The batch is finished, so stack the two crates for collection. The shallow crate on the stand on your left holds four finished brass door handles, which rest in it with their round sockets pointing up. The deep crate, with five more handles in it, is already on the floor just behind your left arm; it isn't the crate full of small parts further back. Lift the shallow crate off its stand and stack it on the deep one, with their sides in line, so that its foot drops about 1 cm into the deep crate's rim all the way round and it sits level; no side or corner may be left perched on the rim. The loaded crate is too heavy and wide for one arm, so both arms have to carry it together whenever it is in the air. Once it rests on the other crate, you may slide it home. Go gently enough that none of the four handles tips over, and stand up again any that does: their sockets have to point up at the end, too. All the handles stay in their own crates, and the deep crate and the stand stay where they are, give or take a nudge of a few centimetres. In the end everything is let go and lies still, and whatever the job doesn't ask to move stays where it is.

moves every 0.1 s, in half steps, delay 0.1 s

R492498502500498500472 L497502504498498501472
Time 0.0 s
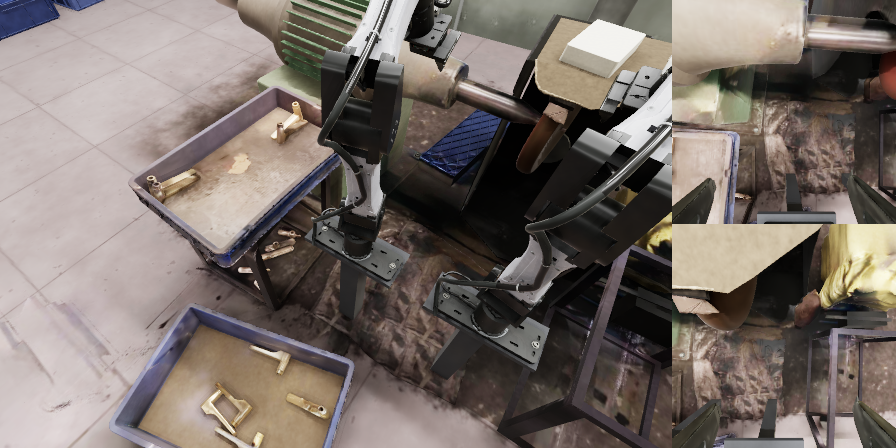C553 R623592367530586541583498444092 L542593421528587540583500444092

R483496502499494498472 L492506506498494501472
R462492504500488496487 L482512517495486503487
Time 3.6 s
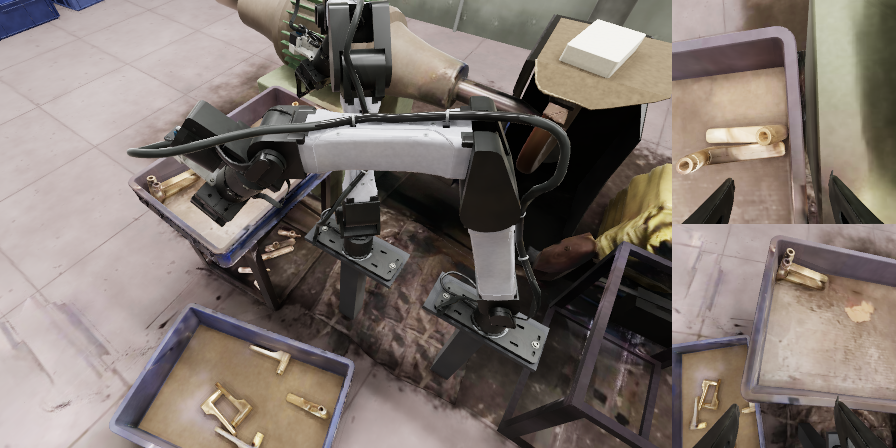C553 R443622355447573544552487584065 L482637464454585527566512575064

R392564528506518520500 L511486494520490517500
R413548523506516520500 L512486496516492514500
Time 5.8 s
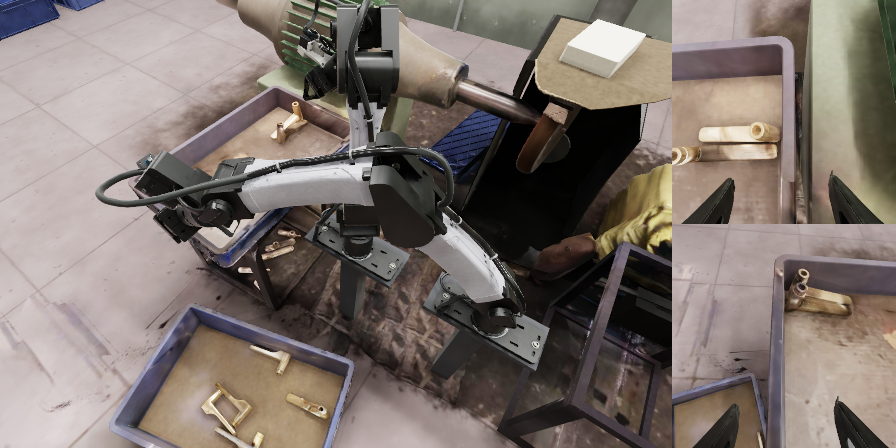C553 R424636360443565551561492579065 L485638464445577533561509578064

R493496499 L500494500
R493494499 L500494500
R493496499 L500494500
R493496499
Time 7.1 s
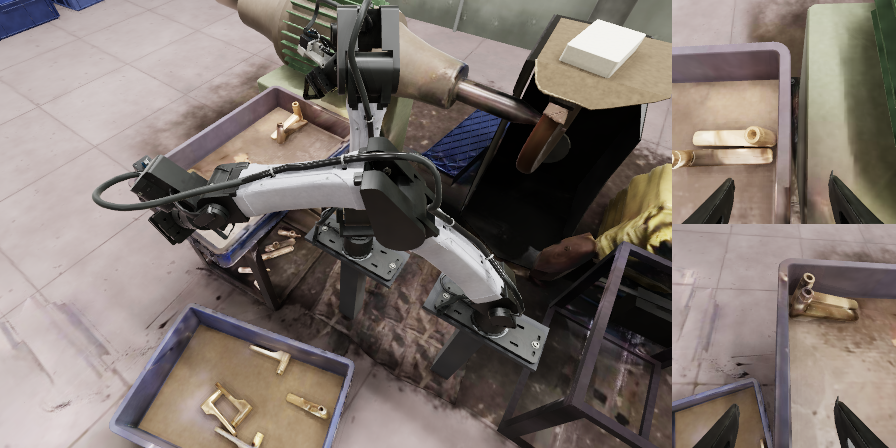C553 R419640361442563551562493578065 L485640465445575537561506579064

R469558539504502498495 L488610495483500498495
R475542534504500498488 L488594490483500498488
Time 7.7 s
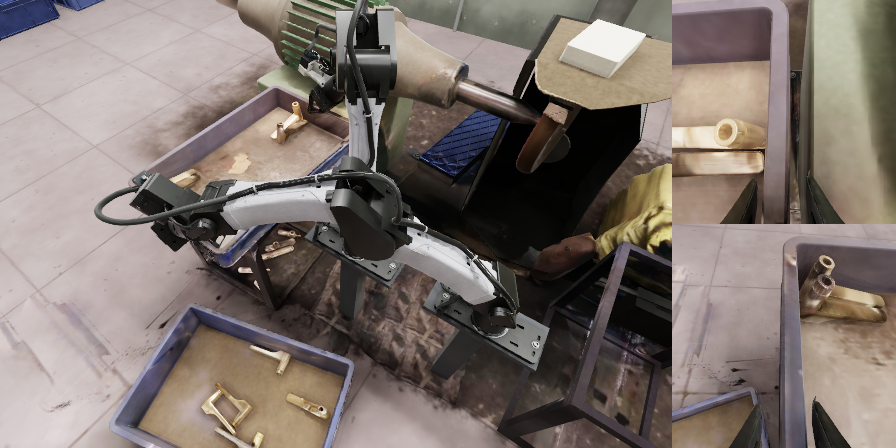C553 R415650365444563553563491577015 L483652465444575534560508579014

R496498505500496500485 L498538496488504495486
R496498505500496500487 L498538496488504495487
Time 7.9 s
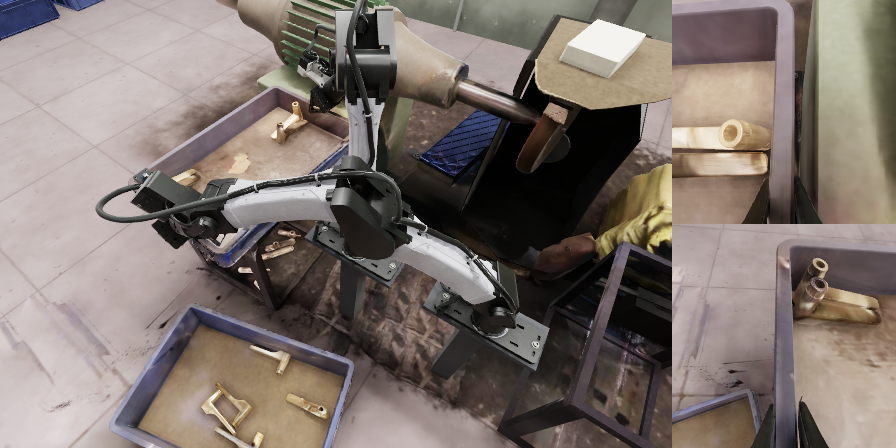C553 R415650366444563553563491577014 L483652465444575534560508579013

R496498505500496500487 L498538496488504495487
R495498503500496500487 L498538496488504495487
R495498503 L498538496488504495490
R495498503 L499538498489504497490
R495498503 L498536496489502497490
R495498503 L498536496489502497490
R495498503 L498536496489504497490
R495498503 L499536498489504497490
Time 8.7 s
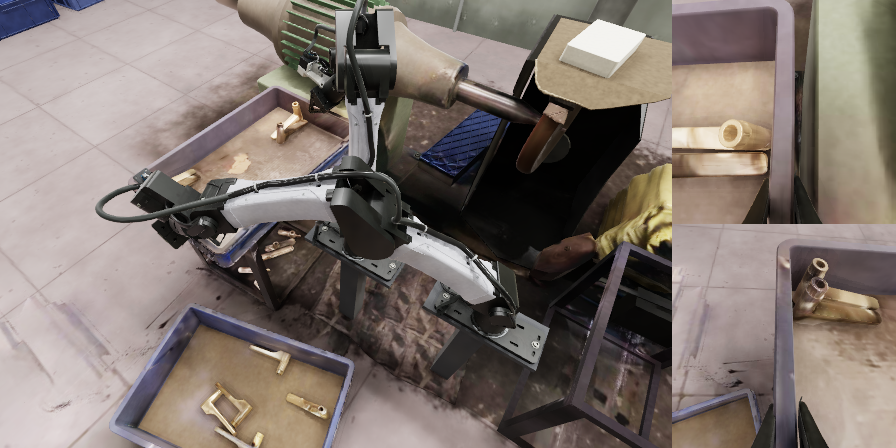C553 R414650366444563553563491577014 L483652465444575534560508579013

R496498502 L499536498489502497490
R496498502 L498536496489502497490
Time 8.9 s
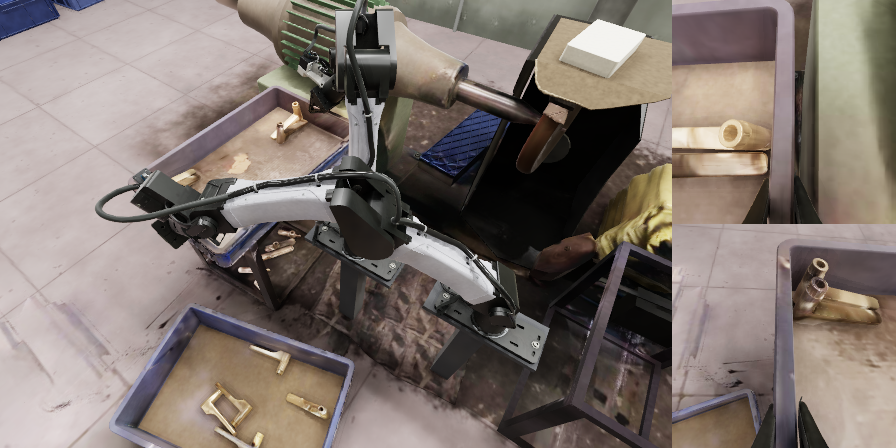C553 R414650366444563553563490577014 L483652465444575534560509579013

R496498502 L499536498489504497490
R496498502 L499536498489502497490
R496498502 L498536496489502497490
R496498502 L499536498489502497490
R496498502 L499536498489502497490
R496498502 L499536498489502497490
R491468505502498508490 L495524503492502498490
R488440507505498513490 L492512506497502499490
R486376512508500528490 L488484515505498504490
R481312515513502541490 L481456524514496509490
R488238515516504555490 L475406534524494512490
R496164514519506567490 L470356541535492515490
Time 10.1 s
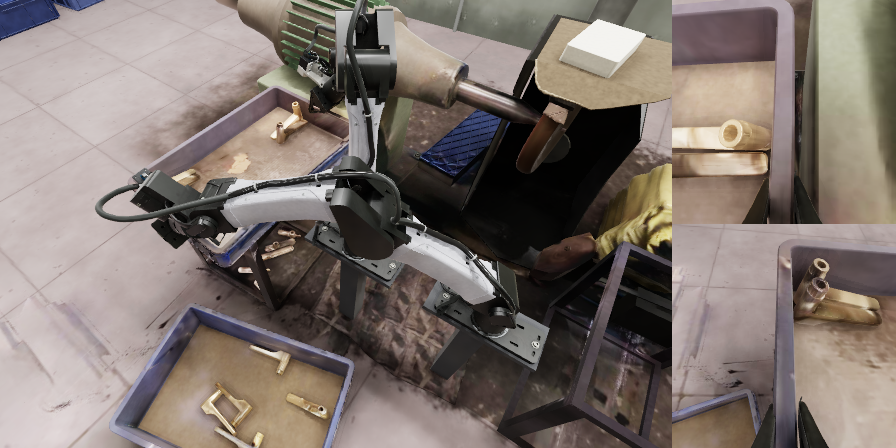C553 R414650366443563553562490578014 L483652465444575534560509579013

R503144501519502569490 L461328537540488515490
R511122490519500569490 L452302534543484518490
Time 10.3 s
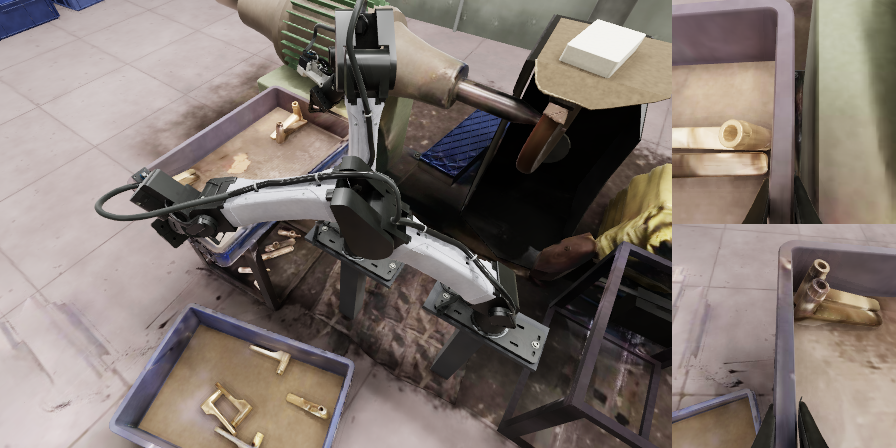C553 R414648365442563552561491578014 L483651465445577533560509579013

R524134460519490565490 L429284524546474519490
R537152437518484560490 L407272513547466520490
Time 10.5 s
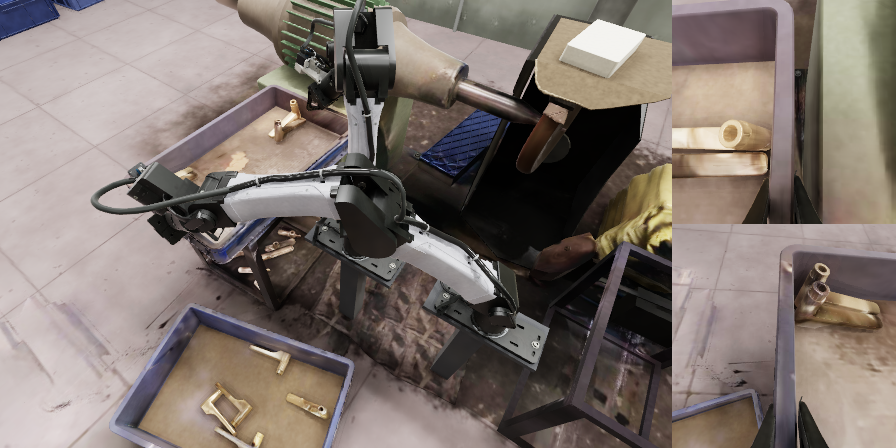C553 R414643364440563550559493580014 L481647465444577531559511580013

R554170401519472558490 L373294495543452520490
R565194375518462556490 L347326477536444522490
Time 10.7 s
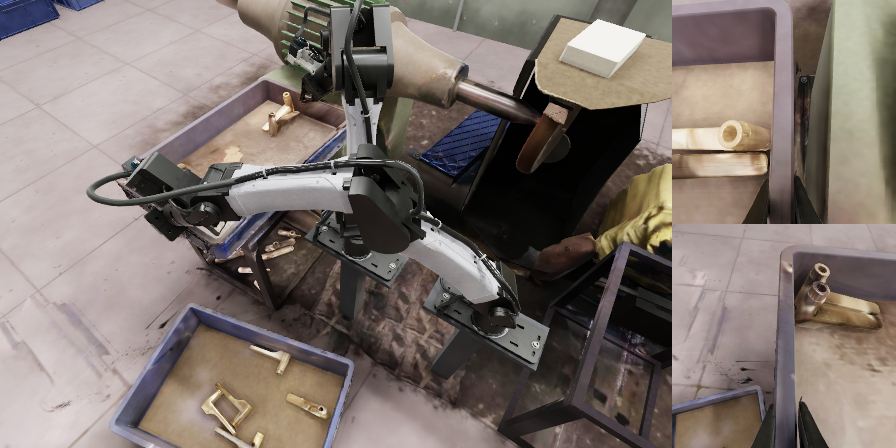C553 R417635357435562544551493585014 L474640464441576526552511585013

R573224364516456552490 L330348457534438521490
R578246361515454551490 L323368444532436522490
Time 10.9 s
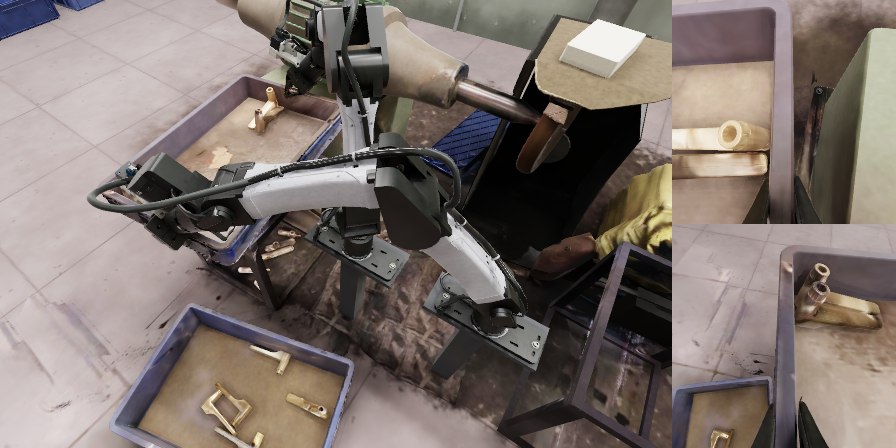C553 R421630345429561535538493592014 L462635458437576518539511592013

R579270372514454552490 L324384433528436524490
R580286381511454551490 L329396425527438524490
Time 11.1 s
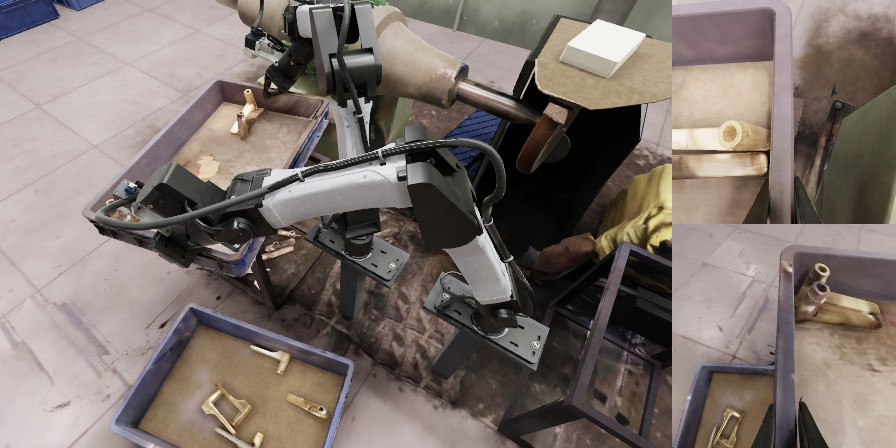C553 R426629332424561523523493597014 L448633451435576508524511597013

R578298391510456549490 L337402414525440525490
R575304394508458550490 L341404405522442529490
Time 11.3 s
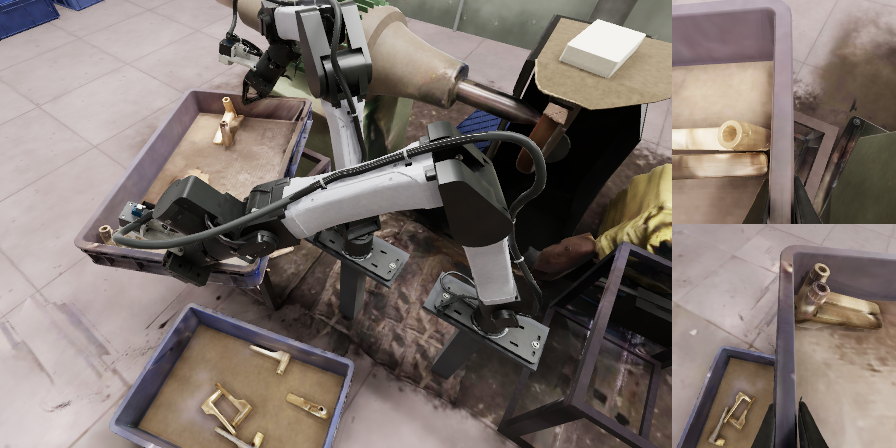C553 R432629322422562511509493599014 L437634443435576498509511599013

R574308400507458553490 L346404394521444532490
R571314404505458552490 L347402386518444534490
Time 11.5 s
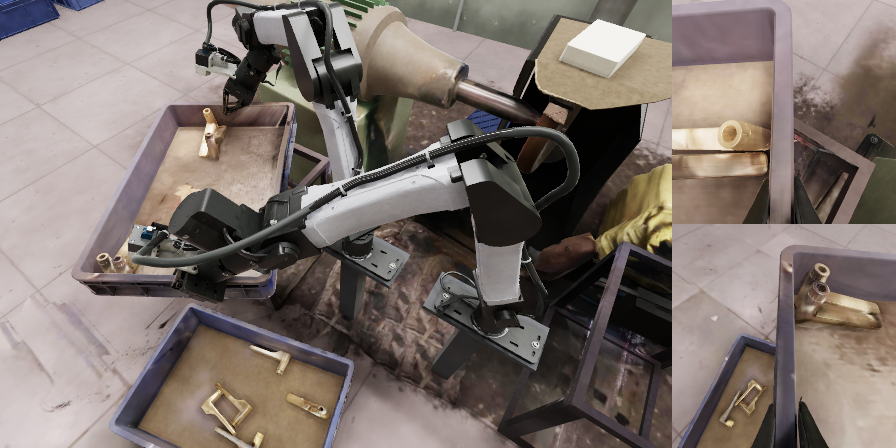C553 R438630313421562501495492600014 L426635433437577489496511599013

R569316412503458553490 L352398379516444535490
R567320417503458553490 L354396374512446536490
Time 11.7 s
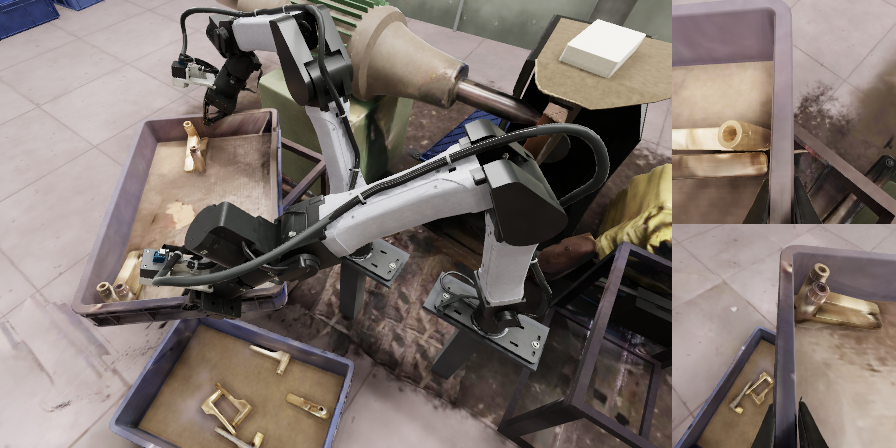C553 R444630305422562491482492598014 L416635423439577481483511598013

R568322423502458551490 L364392366511446537490
R568324428499458550490 L369390359508446536490
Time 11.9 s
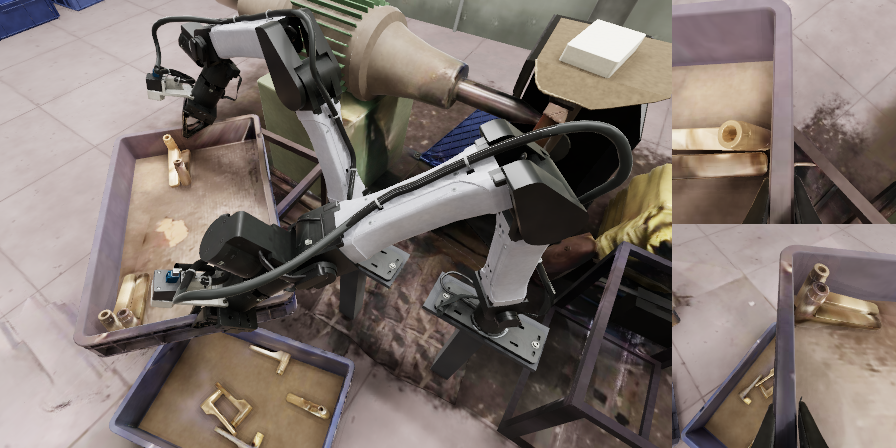C553 R449631298424562482470492595014 L407636412442577473471511595013

R570328436499456550490 L375386353506446537490
R570336440498456548490 L380386346504446538490
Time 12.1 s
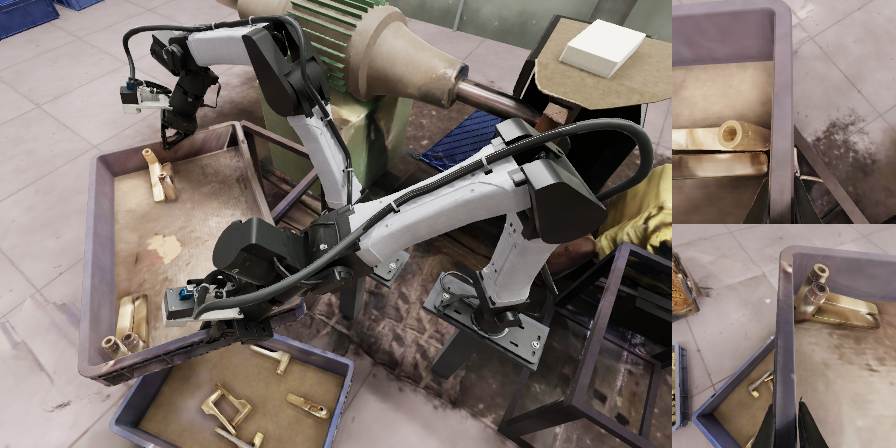C553 R455630293426562473459491591014 L399635400445577466459511591013

R569344443498454547490 L388388340502446538490
R569352446498452547490 L393390337500446538490
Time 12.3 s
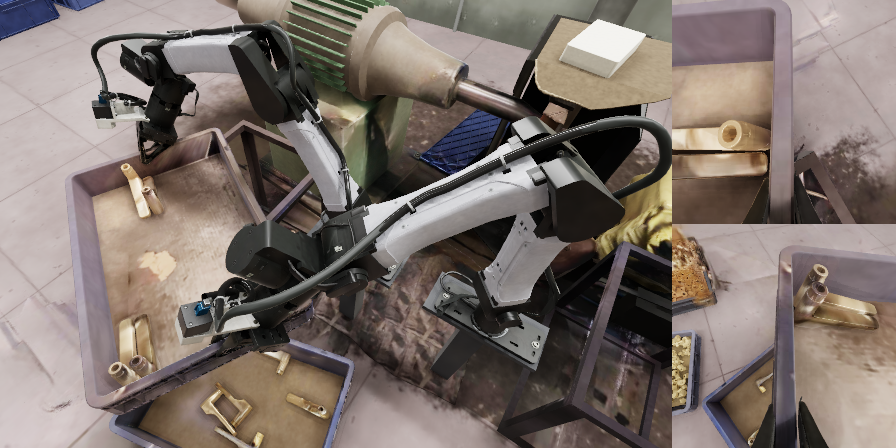C553 R460630288430562465448490585014 L392635388450577460448511585013

R568366453497452545490 L402396332498446539490
R565378456496452543490 L411402328494446540490
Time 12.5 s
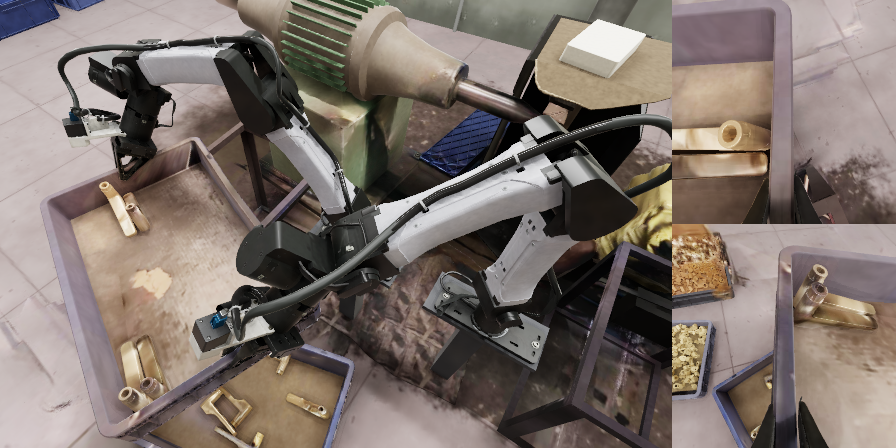C553 R465630285434562457438489578014 L385635375455577454438511578013

R561400461494452544490 L421416325493448538490
R557418467494452544490 L429428323491448539490
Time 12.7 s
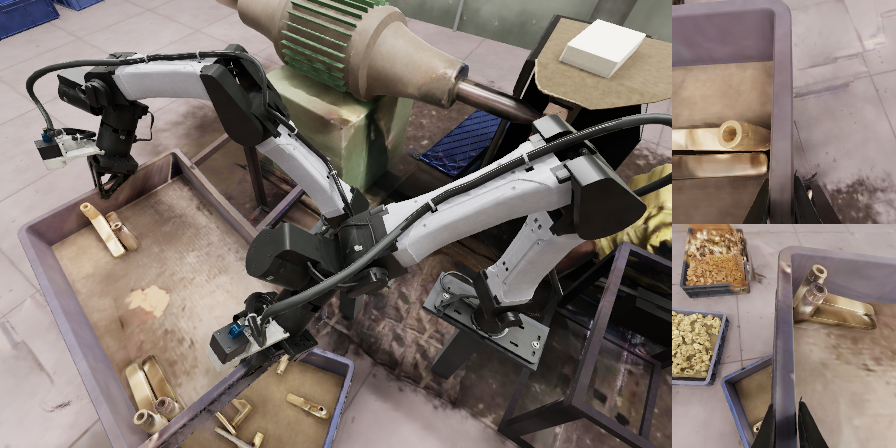C553 R470632282440562450430489570014 L380637362461577449430511570013

R549464474495454537490 L437448330491450539490
R542500480494456532490 L444464339491452539490
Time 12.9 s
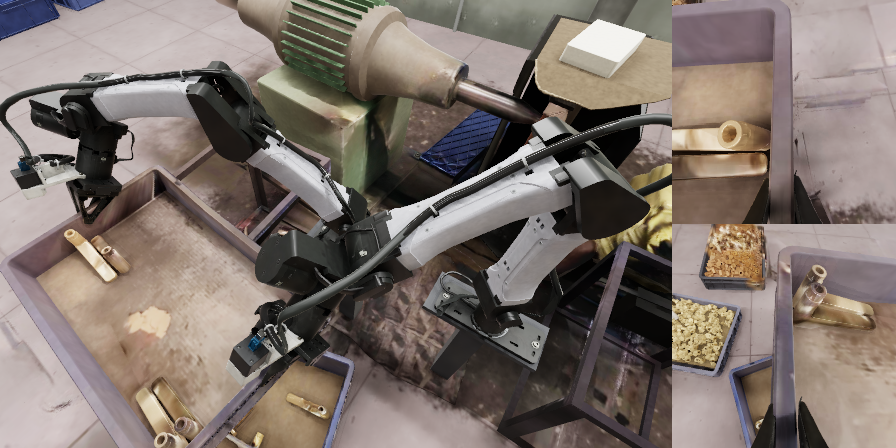C553 R477638280447562442421488560014 L376643346469577445420510560013

R533530485494460531490 L460500356491456534490
R527552488494462528490 L469530369491460530490
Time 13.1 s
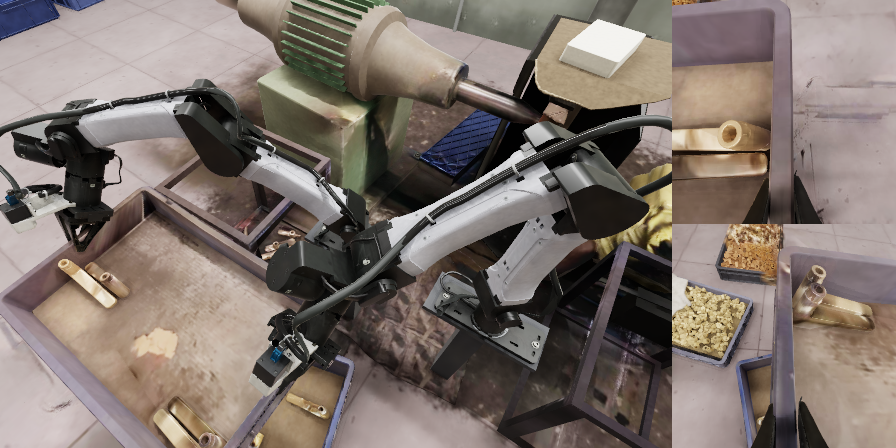C553 R479645279451562439417486554014 L374649338472577443416509554013

R527572490495466525490 L482552385493464526490
R527584490494470523490 L490566395493466522490
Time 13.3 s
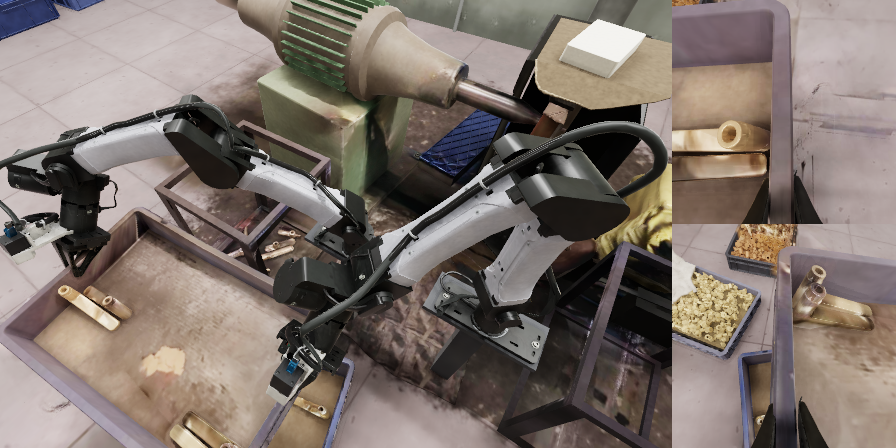C553 R483657279455563437413485547014 L373660331475578443413507549014

R522594491492472523490 L491572403492470523490
R519596490491474521490 L493572409489470522490
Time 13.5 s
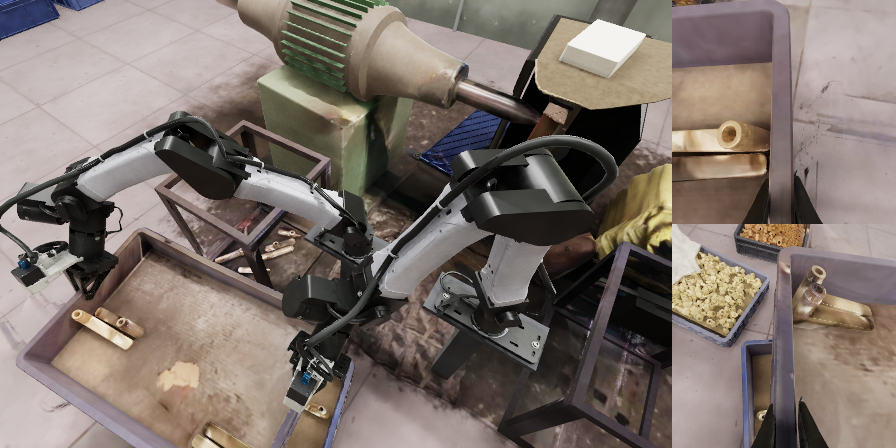C553 R486672280458565437411484542014 L374673326478580444411506544014

R512590489490476519490 L493568418488474520490
R508586489487478518490 L490564421488474520490
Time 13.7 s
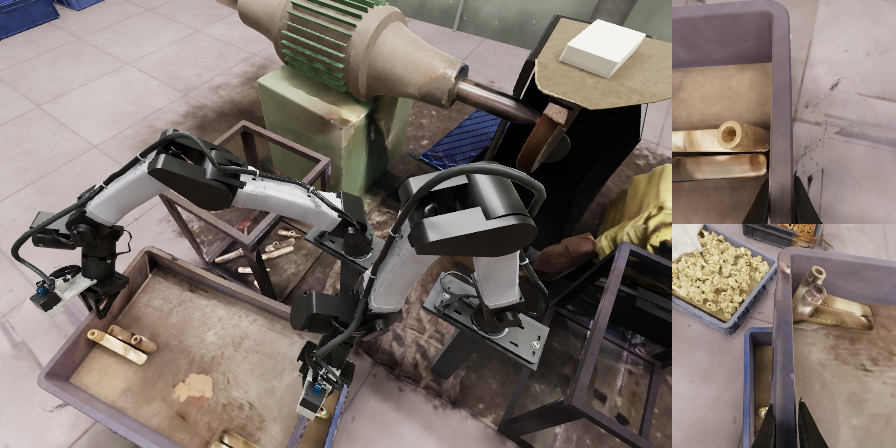C553 R489686280461567437409483538014 L375687322480581445409505541014

R497566486485482519490 L484542427484476522490
R489550483483484520490 L474522430484478525490
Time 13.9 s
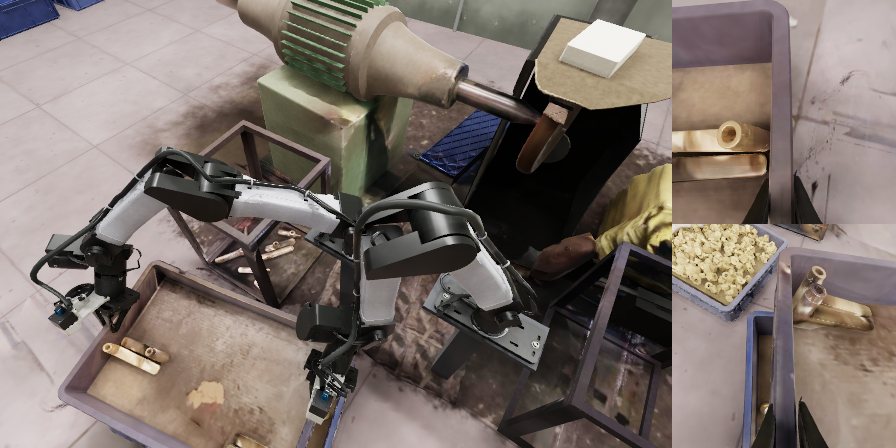C553 R492699282463569438408482535014 L377700320482582446408505539014

R475524479483486520490 L463490438480482526490
R465508478483490520490 L449464446479484529490
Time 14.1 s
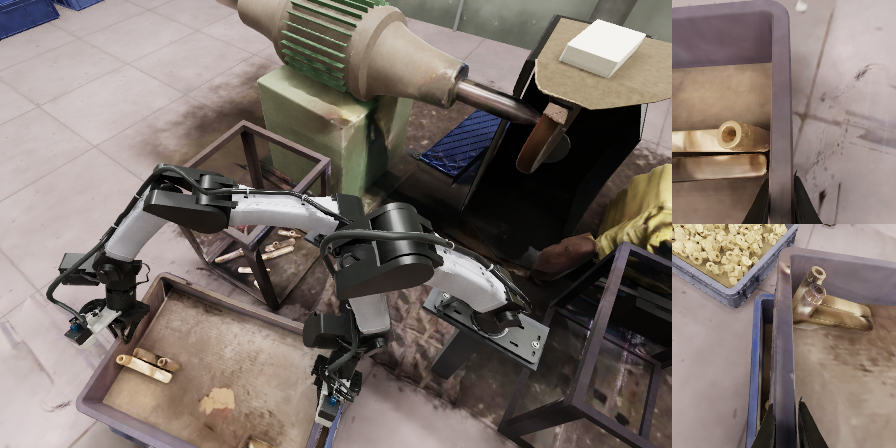C553 R494709282464570438407482533014 L379709318483583447407505537014

R459482479482492521490 L443440449479484529490
R456466476479492520490 L441424448477484530490
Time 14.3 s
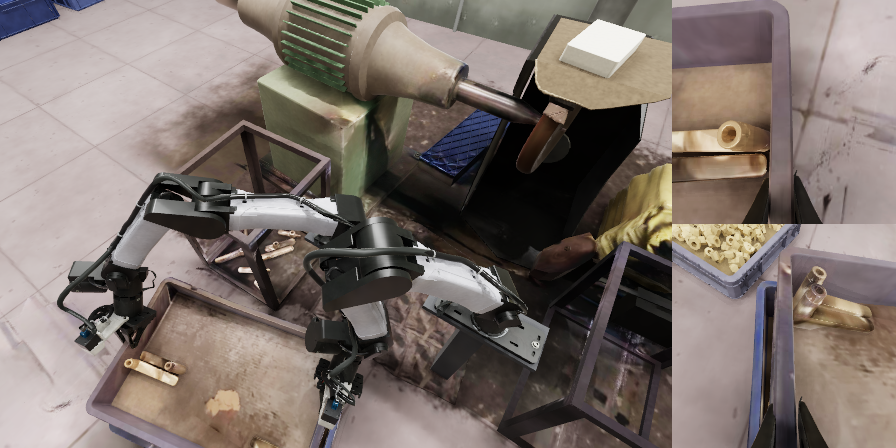C553 R494714282464570439407482533014 L379714319483584448407504537014

R457448475479492520490 L441408445476484528490
R457438475479492520490 L443402444475484529490
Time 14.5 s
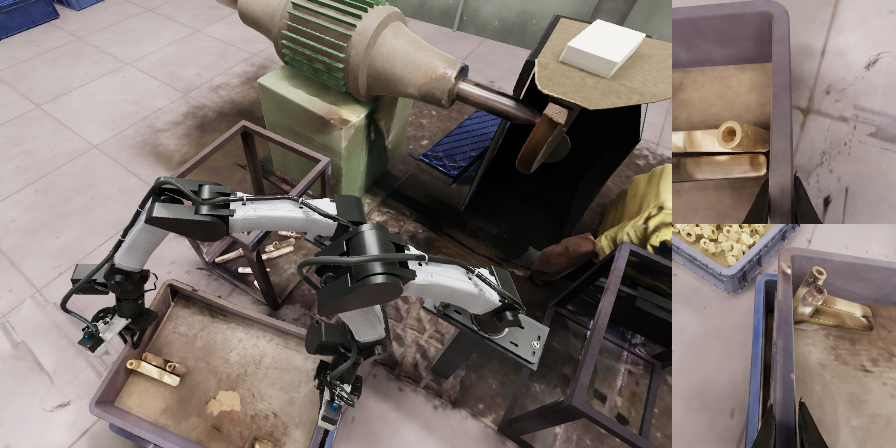C553 R494716282464571439407481533014 L379715319483584449407504537014

R459432474478492518490 L443400444475484529490
R462432475478492518490 L446400445476484527490
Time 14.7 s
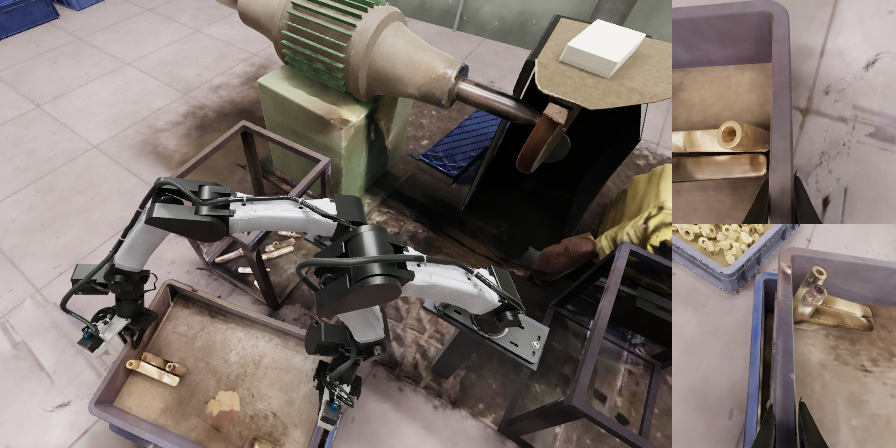C553 R494716282464570439407481533014 L379715319482584449407503537014

R461432473478492518490 L446400445476484527490
R461432473478492518490 L446400445475484529490
R462432475478492518490 L446400445474484527490
R462432475478492518490 L448402444476484527490
R466446475478492518490 L459420447475484525490
R473458474475492518490 L468436449475486520490
R477472474474490519490 L475448443471484522490
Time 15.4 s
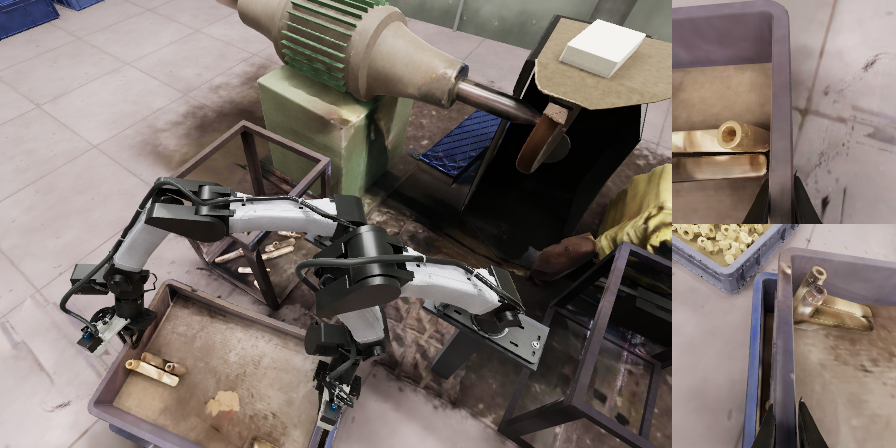C553 R493718282463570439408479533014 L378715319481584448407502537014

R485478472471490518490 L484458440468484521490
R490476469470490516490 L489458436466484520490
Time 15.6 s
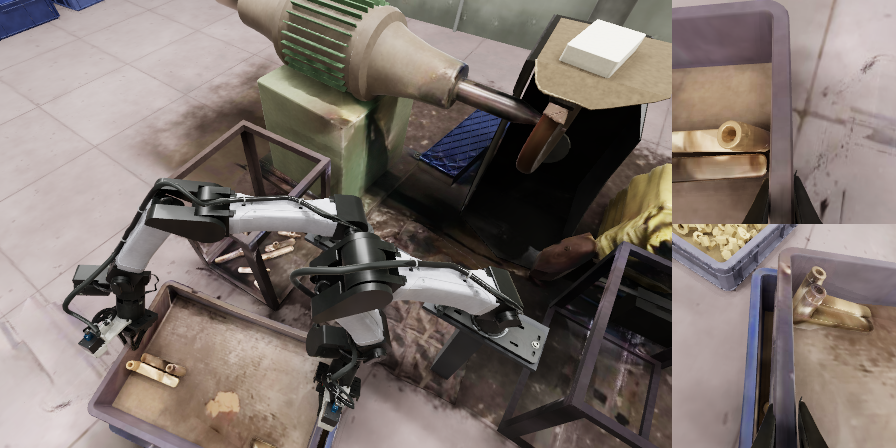C553 R494721282462569438408479533014 L379717318480583448407502537014

R491468466470490516490 L489452436466484520490
R504456460471490513490 L483414430467484522490
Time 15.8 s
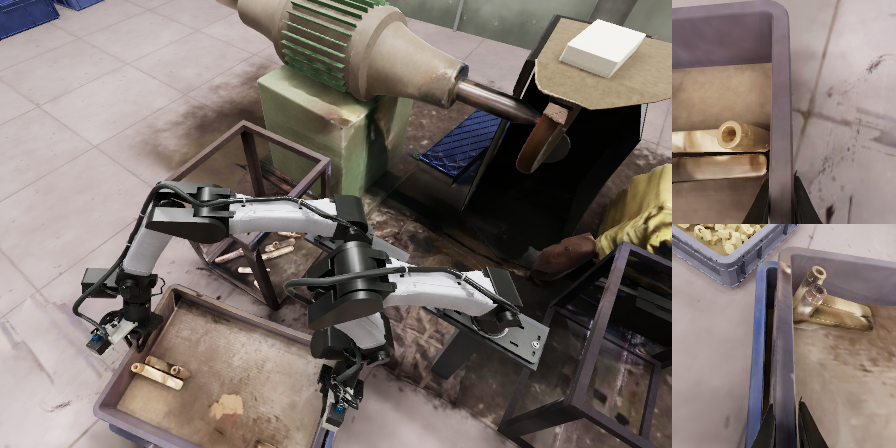C553 R495724282461567436408478533014 L380720317479581445407501537014

R519452458473490510490 L482386428468484526490
R528448458477492508490 L491388428472484524490
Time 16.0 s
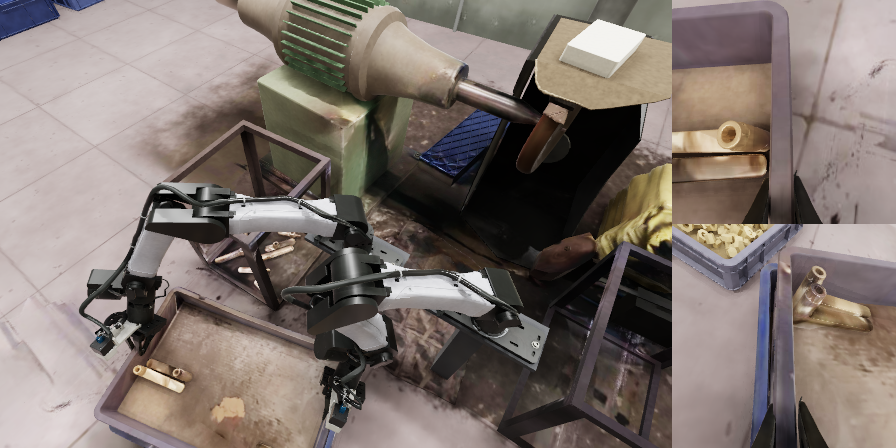C553 R496724280460564435409478534014 L382720317478579443407501537014

R534450462480492504490 L499394426475482520490
R518440466478490501490 L493424431473482514490
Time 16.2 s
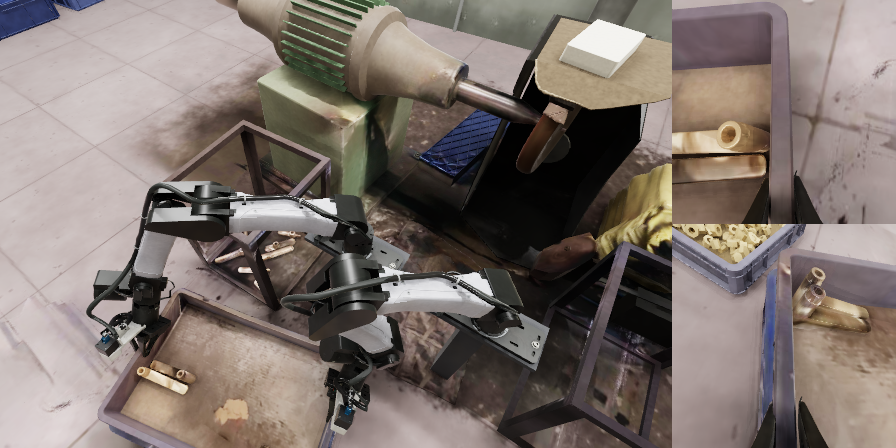C553 R499724279459564434409477534014 L384721316478579442407501538014

R502430470475490500490 L491452437472482508490
R496424471472490499490 L490458438472482506490
